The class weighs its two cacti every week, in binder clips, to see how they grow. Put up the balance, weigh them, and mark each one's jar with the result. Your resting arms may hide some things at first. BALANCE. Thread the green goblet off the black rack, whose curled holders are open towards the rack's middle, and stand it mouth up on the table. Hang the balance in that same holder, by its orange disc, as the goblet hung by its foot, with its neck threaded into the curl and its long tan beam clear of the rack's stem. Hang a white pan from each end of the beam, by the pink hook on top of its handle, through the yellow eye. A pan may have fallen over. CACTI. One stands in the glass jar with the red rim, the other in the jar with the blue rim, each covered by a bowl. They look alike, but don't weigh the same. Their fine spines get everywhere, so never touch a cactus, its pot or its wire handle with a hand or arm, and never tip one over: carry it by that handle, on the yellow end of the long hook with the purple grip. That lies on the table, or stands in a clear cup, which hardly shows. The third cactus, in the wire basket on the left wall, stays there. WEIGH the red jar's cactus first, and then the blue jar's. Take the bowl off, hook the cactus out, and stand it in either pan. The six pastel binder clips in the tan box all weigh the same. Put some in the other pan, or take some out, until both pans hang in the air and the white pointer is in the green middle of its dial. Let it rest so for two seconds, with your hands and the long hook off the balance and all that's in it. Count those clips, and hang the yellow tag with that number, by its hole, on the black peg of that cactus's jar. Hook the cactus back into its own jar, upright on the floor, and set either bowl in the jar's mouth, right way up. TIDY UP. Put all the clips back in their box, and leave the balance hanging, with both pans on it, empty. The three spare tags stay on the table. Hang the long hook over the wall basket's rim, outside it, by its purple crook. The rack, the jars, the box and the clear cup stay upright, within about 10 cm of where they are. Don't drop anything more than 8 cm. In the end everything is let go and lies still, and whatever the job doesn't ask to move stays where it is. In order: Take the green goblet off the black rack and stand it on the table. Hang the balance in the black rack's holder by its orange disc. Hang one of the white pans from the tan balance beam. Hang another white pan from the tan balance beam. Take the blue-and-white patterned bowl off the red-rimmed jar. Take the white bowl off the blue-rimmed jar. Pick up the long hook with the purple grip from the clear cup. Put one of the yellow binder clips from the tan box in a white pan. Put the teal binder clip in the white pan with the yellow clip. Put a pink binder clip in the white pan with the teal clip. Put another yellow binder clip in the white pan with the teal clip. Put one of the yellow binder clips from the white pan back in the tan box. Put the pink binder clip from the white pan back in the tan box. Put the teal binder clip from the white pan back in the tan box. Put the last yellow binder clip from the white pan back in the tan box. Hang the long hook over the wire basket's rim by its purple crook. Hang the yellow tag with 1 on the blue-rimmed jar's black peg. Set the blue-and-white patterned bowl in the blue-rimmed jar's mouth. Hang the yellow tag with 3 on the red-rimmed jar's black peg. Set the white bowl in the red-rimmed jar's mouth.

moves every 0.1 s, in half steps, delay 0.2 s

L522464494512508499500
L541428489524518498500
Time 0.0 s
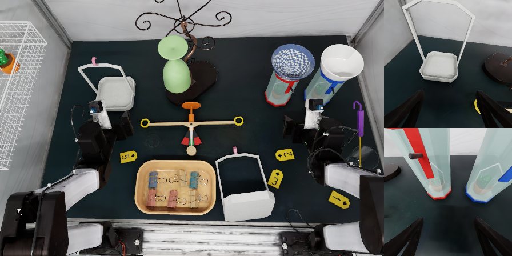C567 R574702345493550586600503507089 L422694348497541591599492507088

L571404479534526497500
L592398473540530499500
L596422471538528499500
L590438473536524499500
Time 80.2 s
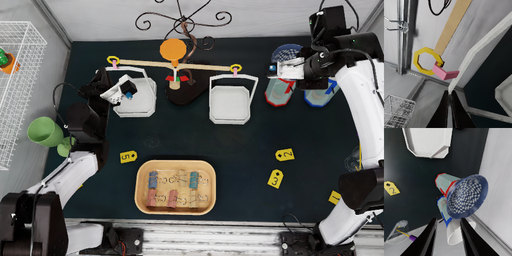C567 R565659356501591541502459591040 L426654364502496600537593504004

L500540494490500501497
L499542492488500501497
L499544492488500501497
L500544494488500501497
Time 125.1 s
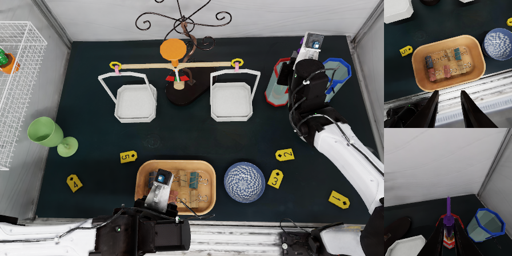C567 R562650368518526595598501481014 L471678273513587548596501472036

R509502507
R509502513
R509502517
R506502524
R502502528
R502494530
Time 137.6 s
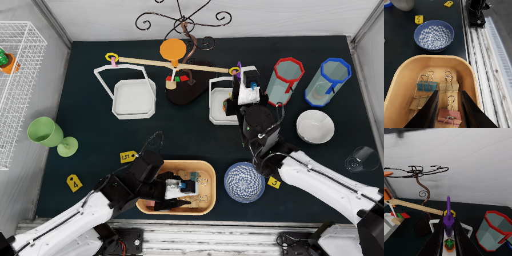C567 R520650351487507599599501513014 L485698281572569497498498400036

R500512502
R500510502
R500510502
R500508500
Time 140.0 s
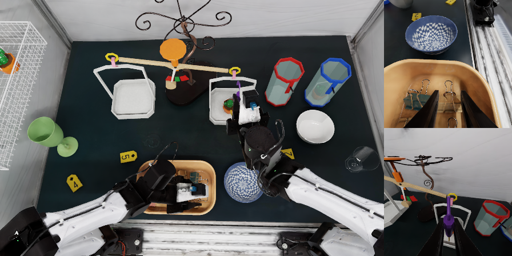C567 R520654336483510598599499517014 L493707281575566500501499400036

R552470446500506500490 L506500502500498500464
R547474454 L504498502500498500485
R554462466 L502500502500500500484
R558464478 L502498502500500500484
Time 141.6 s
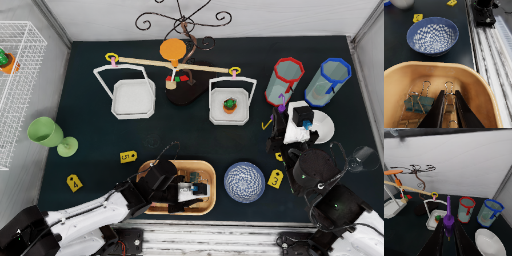C567 R543643323487512598599499513014 L494707281575566501502499400016

R512460493508498501490
R508464493506500502490
R504468494506500502490
R504468494506500502490
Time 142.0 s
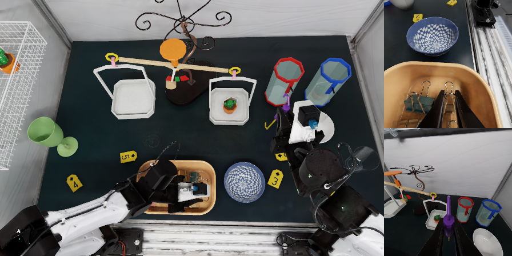C567 R544642322487512598599499513014 L494707281575567501502499400016

R504466496508500503490
R504464496508500503490
R504468496508500503490
R502476498506500502490
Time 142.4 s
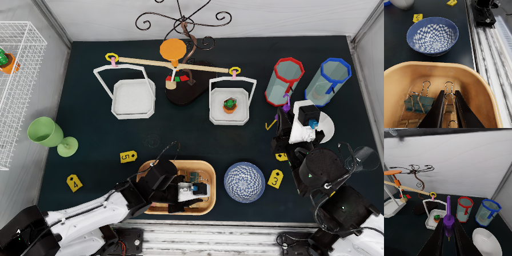C567 R545640322487511599599500513014 L494707281575566501502499400016

R502490498
hold
hold
hold
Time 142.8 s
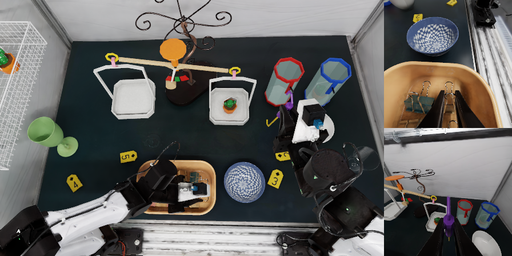C567 R545638322487509599599500513014 L494707281575566501502499400016

L500470500502500498504
L500442502
L496422504504492496500
L490422507504486498500
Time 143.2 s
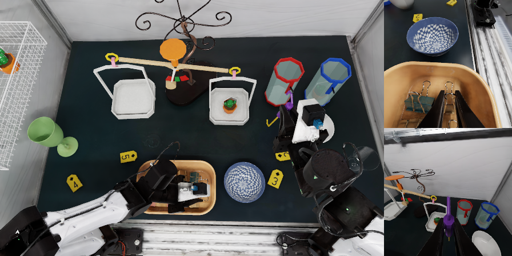C567 R545638322487509599599499513014 L494704281575566501502500400017

L477444508502472500500
L467458513500460500500
L462462523504450496500
L458464533506446494500
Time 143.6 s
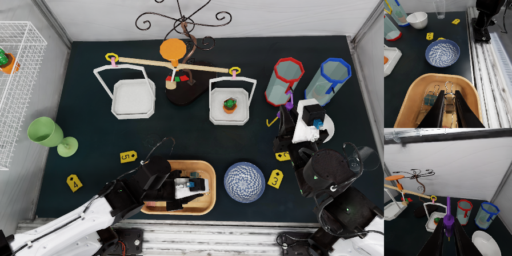C567 R545638322487509599599500513014 L494690283578561512511506401017

L451474542506442494500
L443484544504442494500
L435490549504442494500
L432490553505442492500
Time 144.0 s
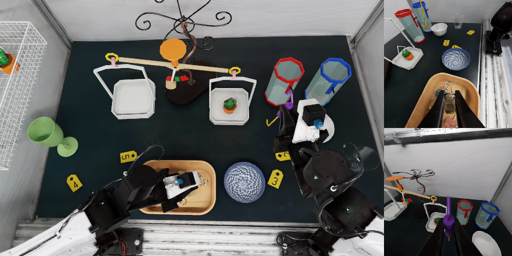C567 R545637322487509599599500513014 L488679289576553537538510408017

L424492560505442492500
L419496564505442492500
L436504551504456494500
L435508549504460494500
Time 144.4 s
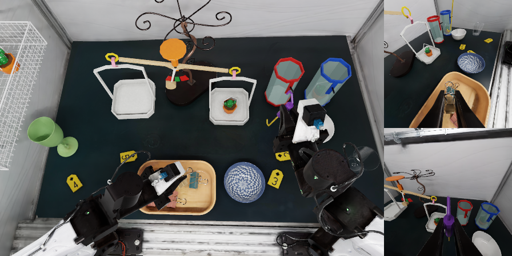C567 R545637322487509599599500513014 L480675295569546556558511419017

L434506551505462492500
L436508551506464494500
L434502553507466491500
L436496555511468487500
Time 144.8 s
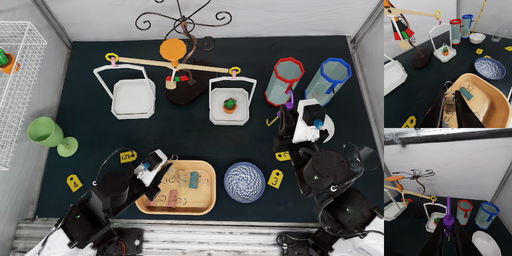C567 R545637322487509599599500513014 L468674303557542571574511434017

L434494555513468487500
L438494553513470487500
L442490554515474487500
L440490557515474487500
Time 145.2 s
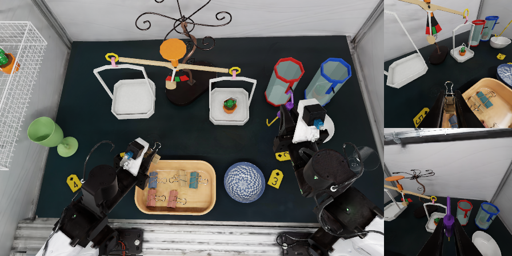C567 R545637322487509599599500513014 L458674311545538581585510448017

L440494561515472487500
L442492560517472487500
L446488558517474487500
L446482558519472487500
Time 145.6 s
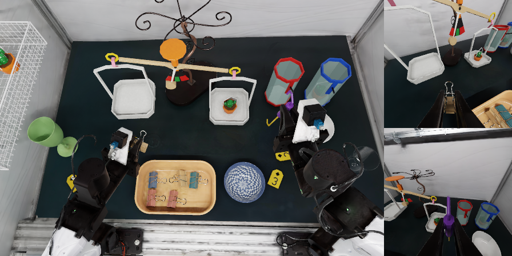C567 R545637322487509599599500513014 L446675321530532590594508466017

L450476556521472486500
L454476550521472486500
L461478537519476491500
L464478531517478491500
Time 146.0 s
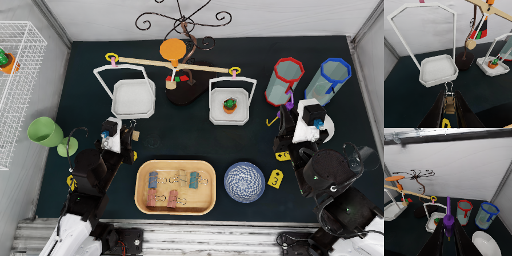C567 R545637322487509599599500513014 L440675329521529593597505476017

L466476527518478493500
L468482524516478493500
L470482522514480493500
L471480518514480495500
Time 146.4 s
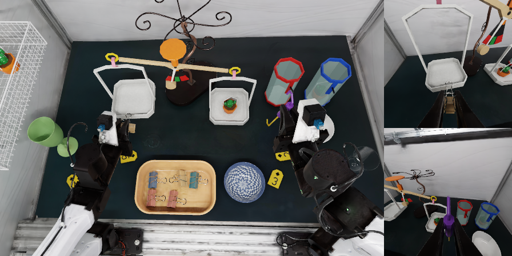C567 R545637322487509599599500513014 L437675333514525596599503485017

L473480518514482495500
L473480518514482495500
L475478518512484495500
L477478514512486495500
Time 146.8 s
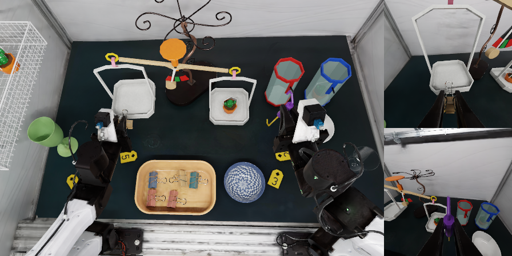C567 R545637322487509599599500513014 L434675336508523597600502492017

L483476509512488495500
L484474507512490497500
L486476507512492497500
L488478505510494497500
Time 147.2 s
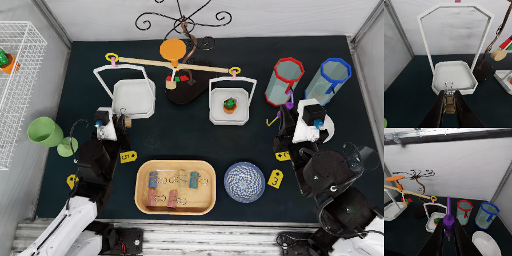C567 R545637322487509599599500513014 L433675337505522597600502495017

L490480505510494497500
L490482503508496497500
L492488503506496498500
L496494502
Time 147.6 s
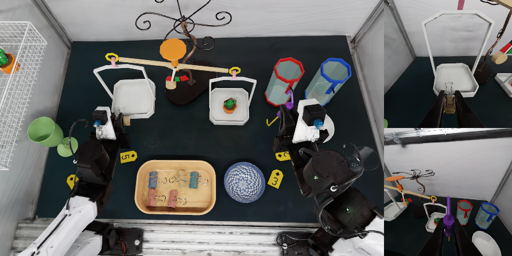C567 R545637322487509599599500513014 L432672337503519598600501497017

hold
hold
L502504500
L502504498
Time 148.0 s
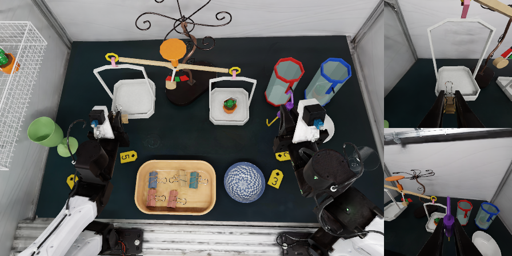C567 R545637322487509599599500513014 L432671338502517598600500498017

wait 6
L500504526
L500502552498498502500
L500496576
L498482584508496499500
L496472581512496499500
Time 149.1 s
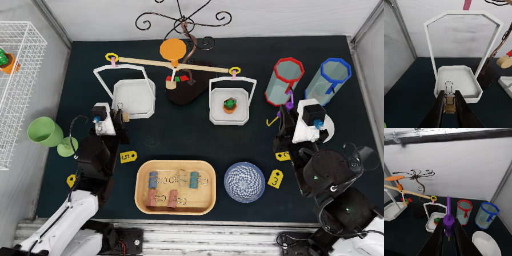C567 R545637322487509599599500513014 L432676344501523597600501499017

L498470580514496501500
L497484566512498501500
L496498552510498501500
L497512536508498501500
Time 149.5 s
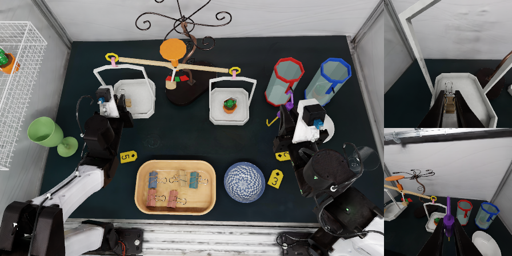C567 R545637322487509599599500513014 L432674356499520598600501500017

L498516530506500502500
L498514528508500501500
L496512530508500501500
L498504522508500501500
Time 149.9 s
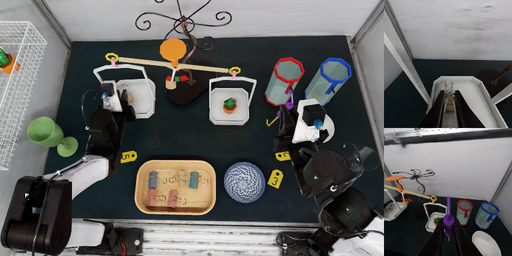C567 R545637322487509599599500513014 L432679361499521598600501501017

L497494514508500501500
L499488508508502501515
L498492506504502502515
L498496506502502502510
